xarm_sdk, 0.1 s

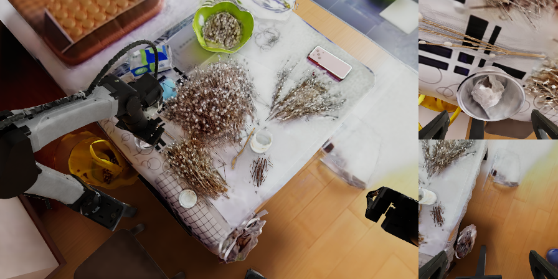R 280 -361 311, 47 -2 -88, -3 -100 1, 93. L 256 254 67, -3 1 -100, -4 -100 -1, 93. Camera 95 -54 786, 31 15 -94, 43 -90 0
right.set_servo_cartesian([279.8, -361.2, 310.6, 179.5, -28.1, -1.4])
right.set_gripper_position(850)
left.set_servo_cartesian([255.9, 253.8, 66.8, -179.3, 1.7, -2.2])
left.set_gripper_position(850)

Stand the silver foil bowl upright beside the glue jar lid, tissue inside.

left.set_servo_cartesian([259.9, 252.2, 56.5, -179.5, 0.6, -2.1])
